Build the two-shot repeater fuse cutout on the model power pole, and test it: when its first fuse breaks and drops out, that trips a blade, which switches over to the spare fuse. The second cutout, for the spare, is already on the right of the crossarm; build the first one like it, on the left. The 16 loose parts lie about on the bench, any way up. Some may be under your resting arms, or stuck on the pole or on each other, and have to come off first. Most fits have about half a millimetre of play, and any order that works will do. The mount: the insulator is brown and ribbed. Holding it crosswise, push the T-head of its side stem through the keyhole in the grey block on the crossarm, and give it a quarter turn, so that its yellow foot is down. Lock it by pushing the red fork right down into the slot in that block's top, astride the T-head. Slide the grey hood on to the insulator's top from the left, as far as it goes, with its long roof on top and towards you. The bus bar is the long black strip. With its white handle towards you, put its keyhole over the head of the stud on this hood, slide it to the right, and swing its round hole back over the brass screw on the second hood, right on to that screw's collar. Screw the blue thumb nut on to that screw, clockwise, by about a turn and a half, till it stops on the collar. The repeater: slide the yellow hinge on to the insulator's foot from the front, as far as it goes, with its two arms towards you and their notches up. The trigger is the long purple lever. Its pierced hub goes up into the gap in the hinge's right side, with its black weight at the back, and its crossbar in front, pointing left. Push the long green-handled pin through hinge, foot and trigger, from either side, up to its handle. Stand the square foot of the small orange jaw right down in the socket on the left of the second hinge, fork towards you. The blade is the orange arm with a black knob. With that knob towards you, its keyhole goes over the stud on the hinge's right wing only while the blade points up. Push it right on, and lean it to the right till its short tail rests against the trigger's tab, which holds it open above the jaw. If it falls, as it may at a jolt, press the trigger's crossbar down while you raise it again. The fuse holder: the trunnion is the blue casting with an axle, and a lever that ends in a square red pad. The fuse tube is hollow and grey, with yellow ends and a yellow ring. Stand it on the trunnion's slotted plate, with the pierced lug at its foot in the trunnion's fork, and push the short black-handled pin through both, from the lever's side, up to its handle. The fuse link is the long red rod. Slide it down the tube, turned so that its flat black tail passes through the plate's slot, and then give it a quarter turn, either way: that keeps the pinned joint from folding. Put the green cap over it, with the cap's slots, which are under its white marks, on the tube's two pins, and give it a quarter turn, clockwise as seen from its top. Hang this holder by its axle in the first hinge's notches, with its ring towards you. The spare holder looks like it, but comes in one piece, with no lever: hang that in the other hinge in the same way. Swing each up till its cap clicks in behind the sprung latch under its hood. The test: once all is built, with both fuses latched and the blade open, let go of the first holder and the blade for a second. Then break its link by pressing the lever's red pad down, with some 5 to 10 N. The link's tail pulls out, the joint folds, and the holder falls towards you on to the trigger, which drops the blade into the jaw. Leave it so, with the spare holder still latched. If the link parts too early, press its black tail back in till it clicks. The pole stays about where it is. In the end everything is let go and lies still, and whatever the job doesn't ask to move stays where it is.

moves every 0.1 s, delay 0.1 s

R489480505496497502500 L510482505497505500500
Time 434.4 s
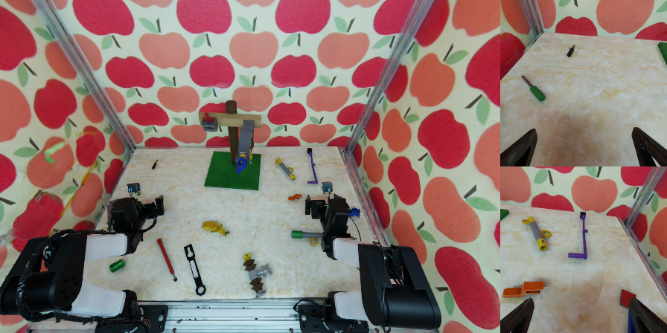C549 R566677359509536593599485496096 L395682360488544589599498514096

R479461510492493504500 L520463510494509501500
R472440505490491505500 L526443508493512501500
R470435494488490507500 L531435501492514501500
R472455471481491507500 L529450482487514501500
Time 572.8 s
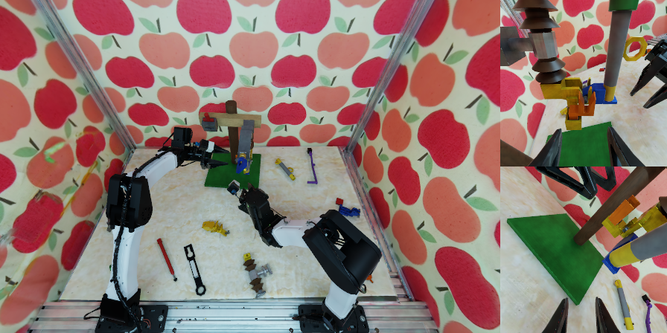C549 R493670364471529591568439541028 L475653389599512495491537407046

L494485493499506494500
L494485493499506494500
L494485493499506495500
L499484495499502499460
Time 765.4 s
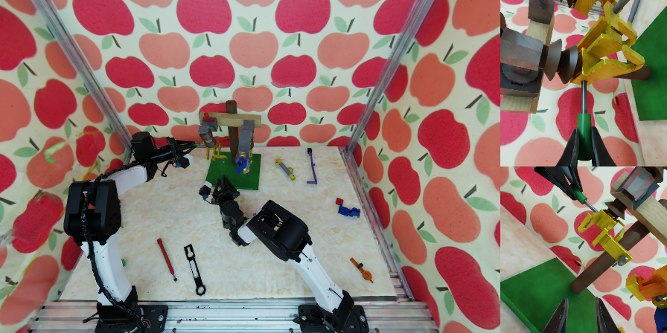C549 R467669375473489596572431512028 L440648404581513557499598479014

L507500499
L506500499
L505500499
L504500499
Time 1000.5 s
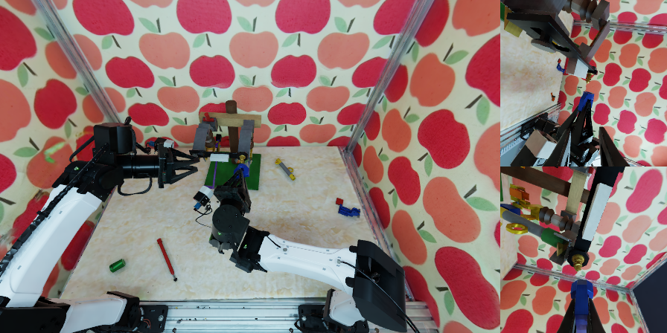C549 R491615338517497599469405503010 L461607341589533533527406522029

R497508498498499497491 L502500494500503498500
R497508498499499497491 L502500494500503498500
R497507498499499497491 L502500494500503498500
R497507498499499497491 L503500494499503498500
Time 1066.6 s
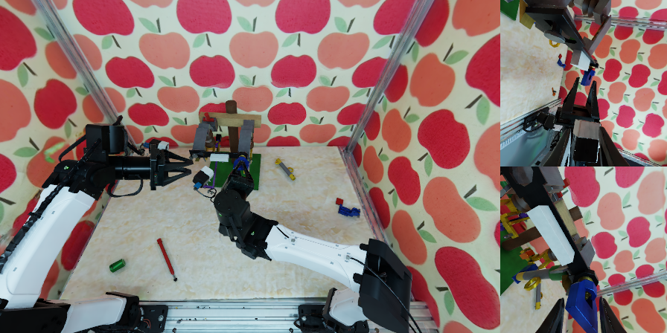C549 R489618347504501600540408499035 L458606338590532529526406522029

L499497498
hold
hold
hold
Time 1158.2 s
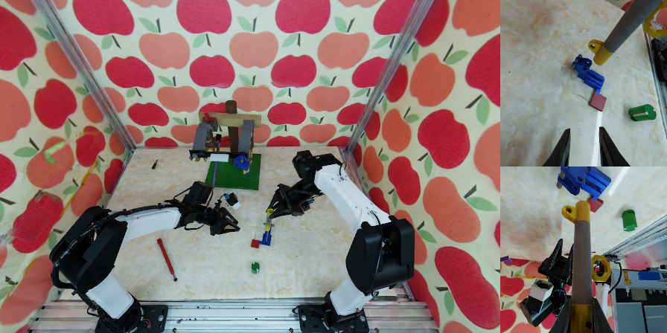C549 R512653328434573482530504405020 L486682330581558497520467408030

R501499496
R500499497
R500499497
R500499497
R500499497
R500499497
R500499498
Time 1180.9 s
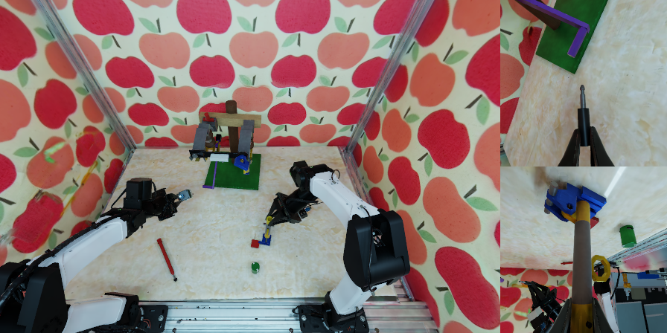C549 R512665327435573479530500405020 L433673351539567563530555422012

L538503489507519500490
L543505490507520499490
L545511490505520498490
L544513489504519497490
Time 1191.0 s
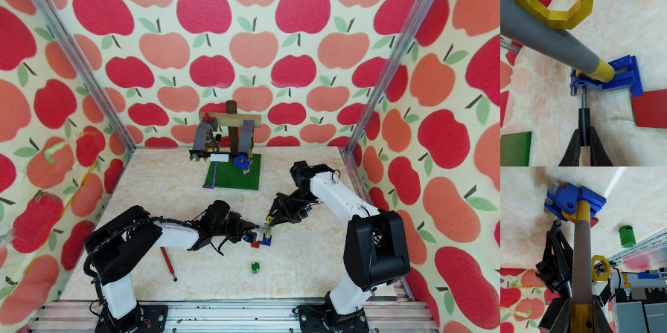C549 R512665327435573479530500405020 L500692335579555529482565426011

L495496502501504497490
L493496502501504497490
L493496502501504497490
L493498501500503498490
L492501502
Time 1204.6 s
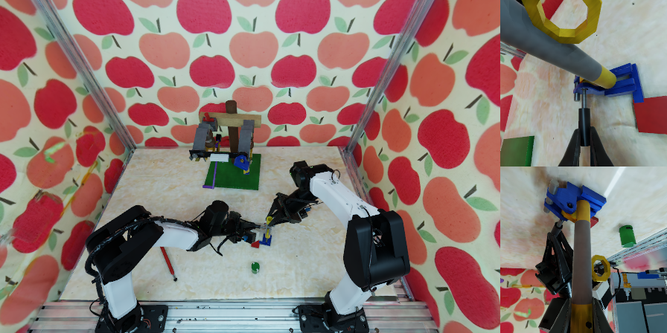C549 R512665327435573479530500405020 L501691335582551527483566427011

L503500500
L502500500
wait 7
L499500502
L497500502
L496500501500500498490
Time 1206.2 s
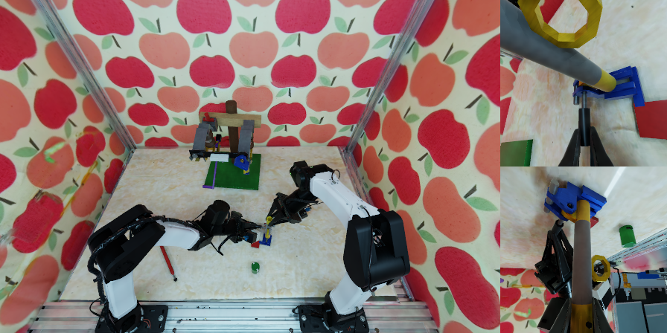C549 R512665327435573479530500405020 L502691335582550526483566426011

L496500499
L496500499
L497500499
L497500499
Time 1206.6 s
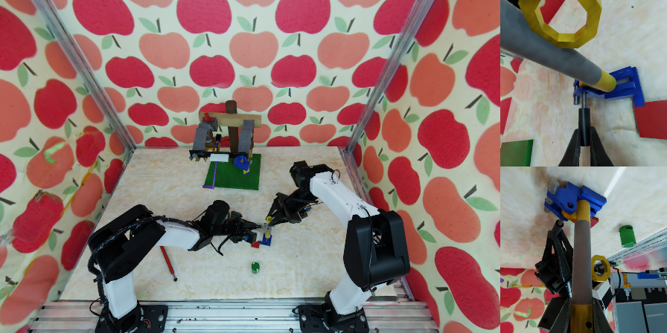C549 R512665327435573479530500405020 L502691335583550526483566427011

L497500499
L497500499
L497500499
L497501499
L497501499
L498500499
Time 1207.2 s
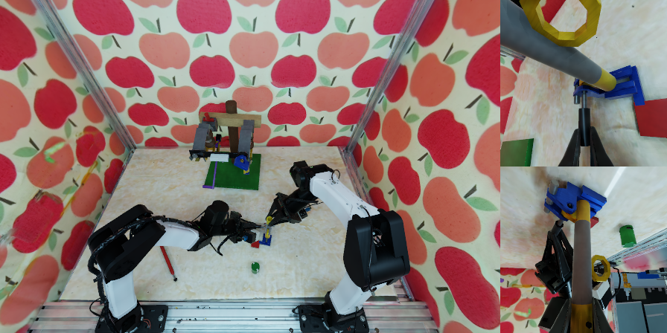C549 R512665327435573479530500405020 L501691335583549526484566427011

L499500498
L499500498
L499500498
L499500499
L499500499
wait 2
L499500498
L500500498
L502500497
L503500496500501500490
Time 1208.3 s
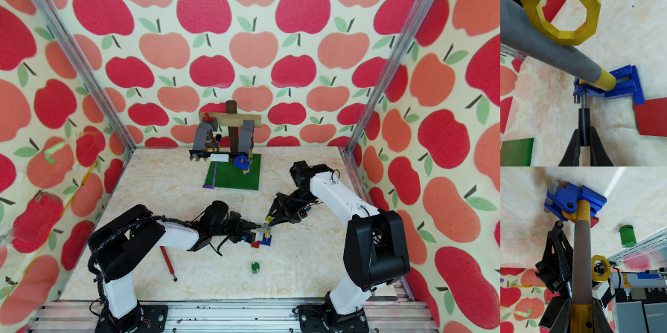C549 R512665327435573479530500405020 L501691335583549526484566427011

L504500496
L503500498
L504500497
L504500497
L505500497
L506500497
L507500497
L508500497
L510500496
L511500496
L510500497
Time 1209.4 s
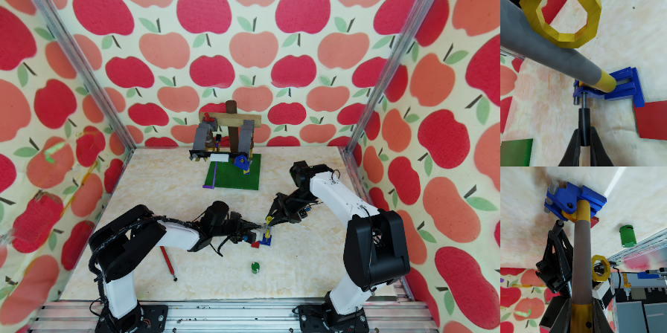C549 R512665327435573479530500405020 L502691335583549527485566426011

L509499497
L509499497
L509499497
L509499497
L509499497
L508499497
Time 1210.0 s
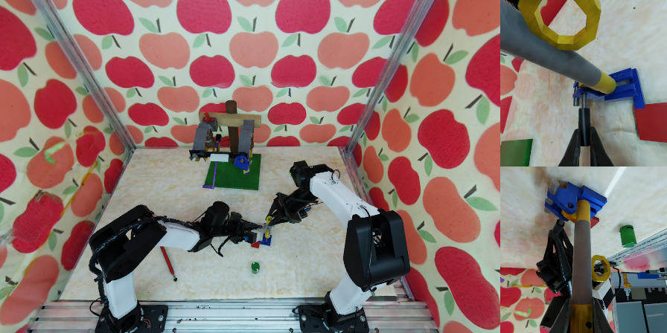C549 R512665327435573479530500405020 L502691334583549527485566426011

L506499498
L505499498
L505499498
L505499498
L505500498
L505499498
L504499498
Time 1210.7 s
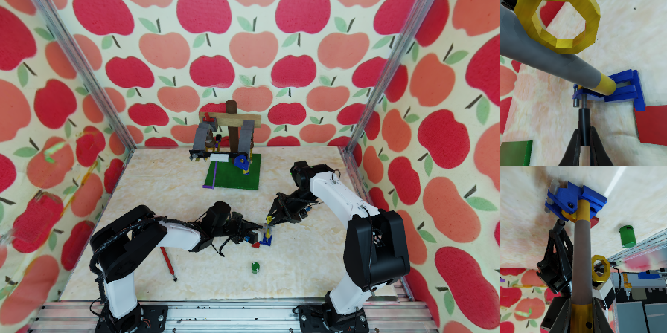C549 R513665327435573479530500405020 L503691334583549527485566426011

L504499498
L504499498
L504500498
L504500498
L504499498
L504500498
L504500499501502500490
L505500498
L507500498
L508500498
R498500500 L508500497
L503500498
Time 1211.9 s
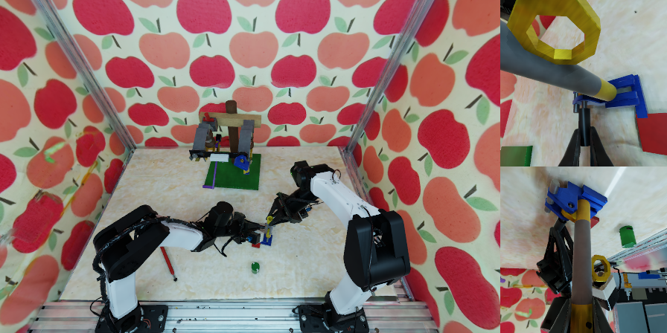C549 R513665327435573480530500404020 L506691334583549526484567427011

hold
L498500499
L498500499
L497500499
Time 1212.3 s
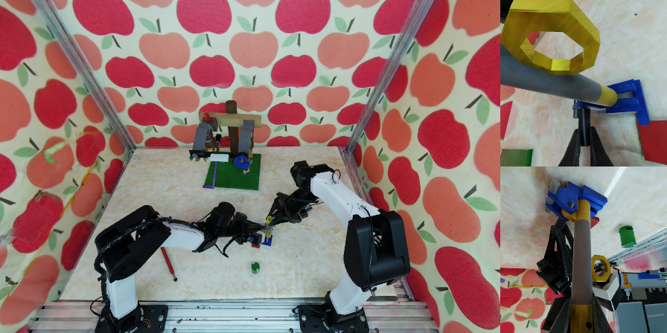C549 R513665327435573479530499405020 L507691334583549526484567427011

L497500500
L497500500
L496500500
L496500500
L496501500
L496501500
L496500500
L496500500
L499501500
L502501499
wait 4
L501500499499500500520
L501501499499500500520
L500501499499500500516
L493504504
L489505507499497501500
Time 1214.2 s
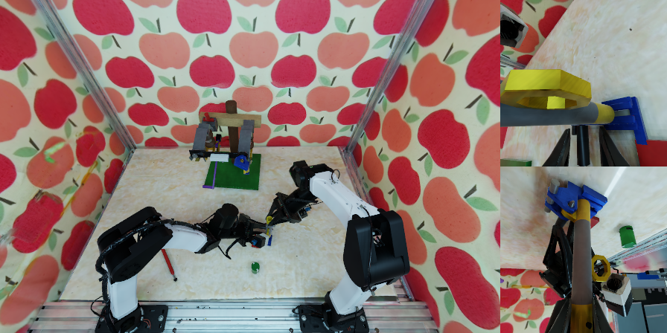C549 R512665327435573479530500405020 L510690331585548523482567428030

L489505508499497501500
L489504508499497501500
L489505507499497502500
L489504508499497502500
L489504508499497502500
L489505508499496502500
L488505507499497502500
L488506507499496502500
L487506508499496502500
L488505508499496502500
L487506508499496502500
L488506508499496502500
L487506508499496502500
L487506508499496502500
L487506508499496502500
L488506508499496502500
L488505508499496502500
L488506507499497502500
L488506507499497502500
L488506507499497502500
L489505506499497502500
L490505505499497502500
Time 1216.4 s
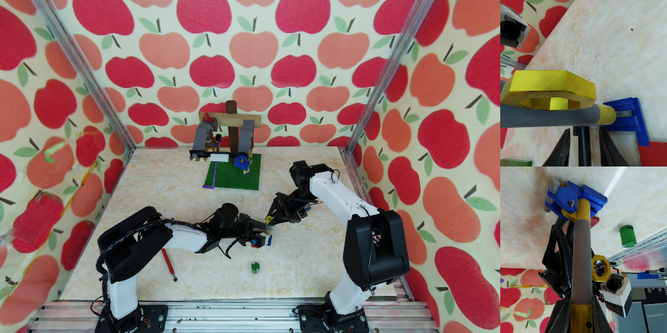C549 R512665327435573479530500405020 L510690332585548524483567428030

L491506503499498502500
L492506502
L492506502
L492506502
L492506502
L492505502
L492506501
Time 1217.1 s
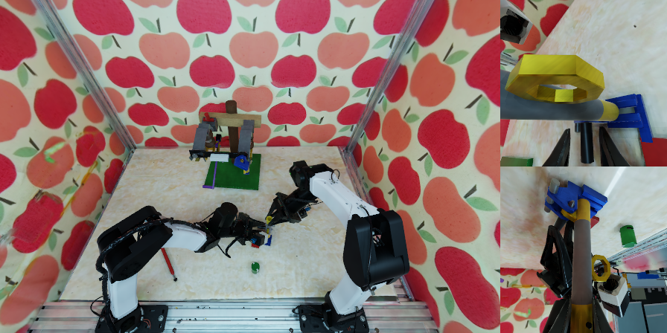C549 R512665327435573479530500405020 L509690333584548525483567428030

L494504500
L496503499
L497503499
L497503499
L497503499
L497503499
L497503499
L497502499
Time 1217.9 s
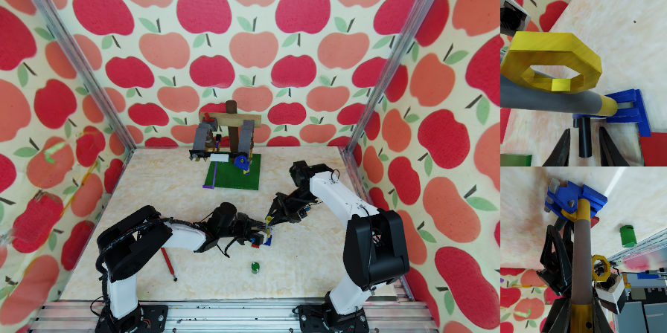C549 R512665327435573479530500405020 L508691333584548525483567427030

L497501500
hold
hold
hold
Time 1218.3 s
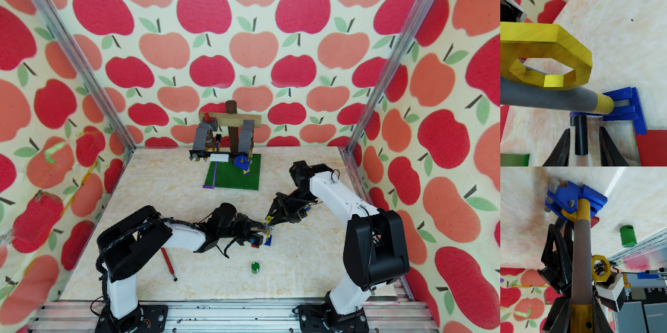C549 R512665327435573479530500405020 L507691333583549525483566427030

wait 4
L501498500
L501498501
L501498501
L501498501
L501498501
L501498501
L501498500
L501498500
L501498501
L501498501
L501498501
L501498501
L501498500
L501498501
R500500499500500500527 L501498501
R500500499500500500527 L501498501
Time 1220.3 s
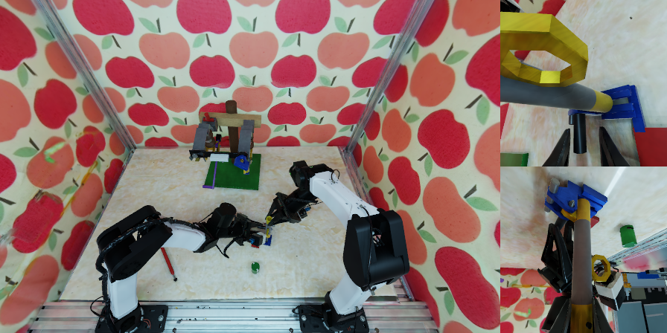C549 R512665327435573479530500405023 L507692333583550525482566427030

R500500500500500500523 L500498501
R499495500 L501498500
R498494500 L501498501
R498493499 L501498501
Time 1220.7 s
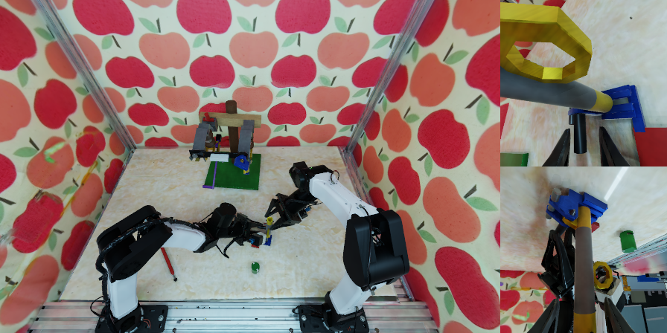C549 R513667328436574480531501405045 L507692333583550525482566427030

R498493498 L501498500
R498493498498500502500 L501498500
R497493498498500502500 L501498501
R497493498498500502500 L501498501
R497493498498501502500 L501498501
R498493498498501502500 L501498501
R498493498498501502500 L501498500
R498493498497501502500 L501498501
R497493498497501502500 L501498501
R497493498497501502500 L501498501
R497493498497500502500 L500498500
R498493498497501502500 L501498500
R498492498498501502500 L501498500
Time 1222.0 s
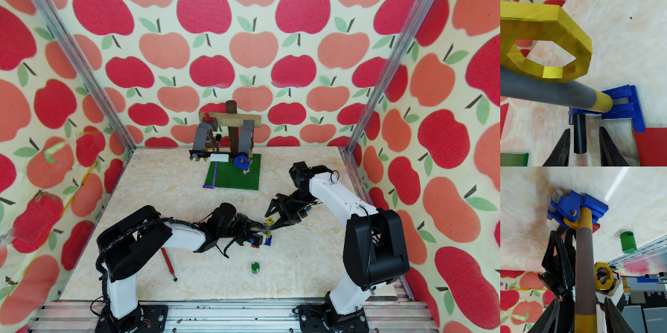C549 R513667328437575480531501405045 L507692333583550525482566427030

R497491498498501502500 L500498501
R497491498498501502500 L500498501
R497491498498501502500 L501498500
R498491498498501502500 L501498500
R498491498498501502500 L500498501
R498492498498501502500 L500498501
R498492498498501502500 L500498500
R497492498498501502500 L501498501
R497491498498501502500 L501498501
R497492498498501502500 L501498500
R498491498498501502500 L501498500
R498491498498501502500 L500498501
R498492498498501502500 L500498500
R498492498498501502500 L501498500
R498492498498501502500 L501498500
R497491498498501502500 L501498501
R497491498498501502500 L500498500
R497492498 L500498501
R498492499 L500498500
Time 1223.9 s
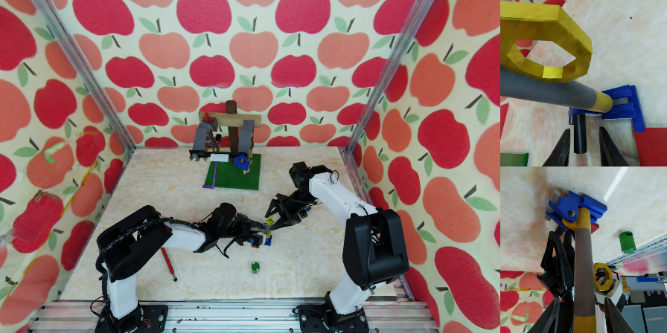C549 R513667327437575479531500405045 L507692333583550525482566427030

R498492499 L501498500
R498492499 L501498500
R497492499 L500498500
R497492499 L501498501
R497492500 L501498500
R497492500 L501498500
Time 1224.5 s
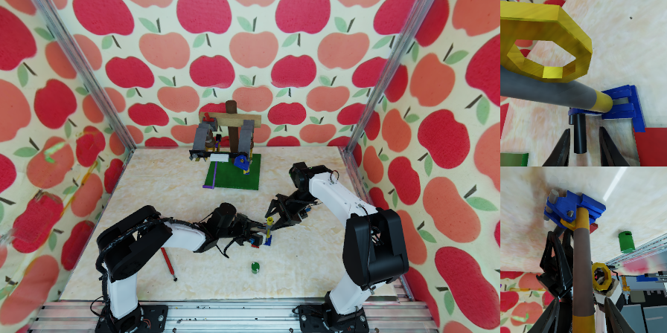C549 R513667327437574479531500405045 L507692333583550525482566427030

R497492500 L501498500
R497492501 L501498500
R497492501 L500498501
R497492501 L500498501
R497492501 L501498500
R497492501 L501498500
R497493501 L500498501
R498495500 L500498501
R499497499 L501498500
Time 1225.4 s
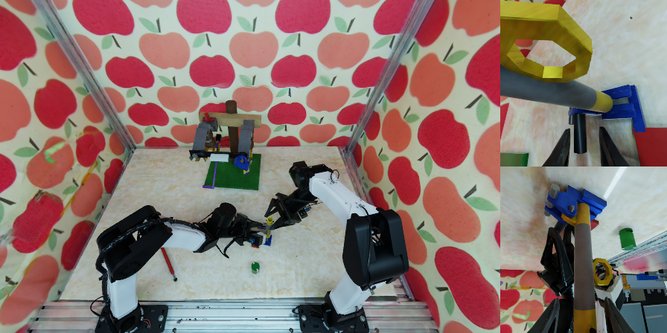C549 R512666327435573479531500405045 L507692333583550525482566427030

R500498500 L501498500
L500498500
L501498500
L501498500
R508490503 L490492498
R516482505 L479487496
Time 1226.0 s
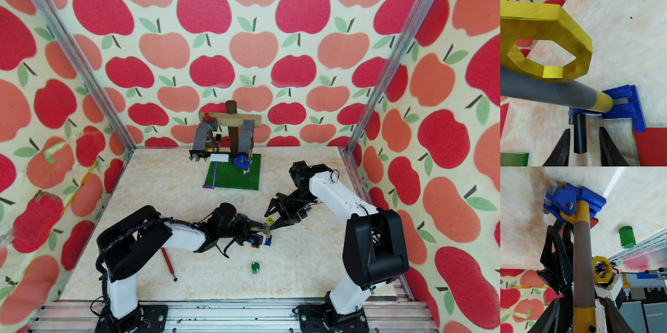C549 R512665327435573478531499405045 L507692333583550525483566427030

R522476507 L471483494500499500500
R525478504 L469482492
R519491499505494498500 L473492495492495501508
R513504496510489496500 L476502499485491502508
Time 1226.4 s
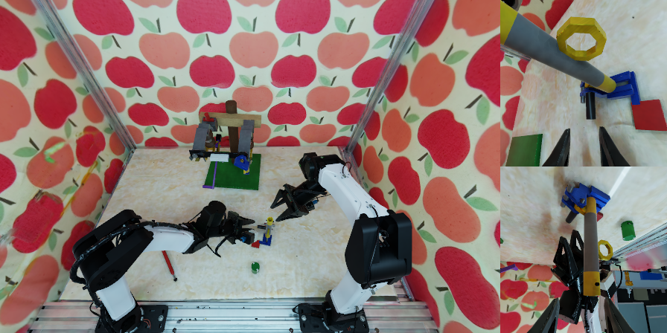C549 R518656331434573483529504404045 L498684333583548529486568428033

R509512496516485495500 L476510503479487503500
R510514498521484493500 L474513504476484503500
R511513501524484493500 L473511505476481503500
R511512504526484492500 L473509505477480502500
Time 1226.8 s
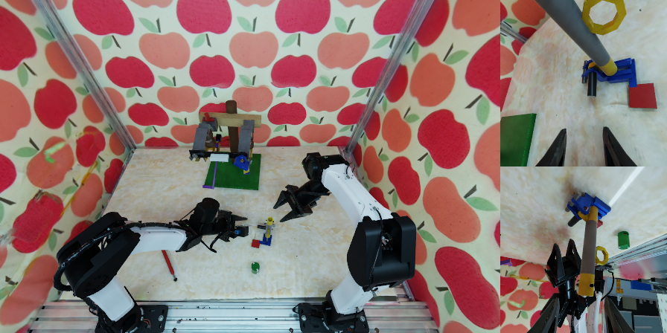C549 R521657330437577487540517410045 L491686335577555531496553416037

R510513507527484492500 L473508505477479502500
R509513508527484491500 L472509506477478502500
R509513510527484491500 L471509505477478502500
R509511512528484490500 L471508505478478502500
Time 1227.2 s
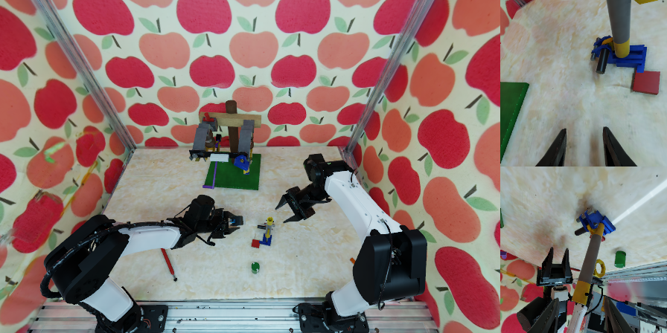C549 R522659330442581495550532420045 L484687337571562534511538408037

R510510513528484490500 L472506504479477502500
R510509513528484489500 L473504504480477501500
R511508514528484489500 L473503503480477501500
R510507516528485488500 L472502504481476501500
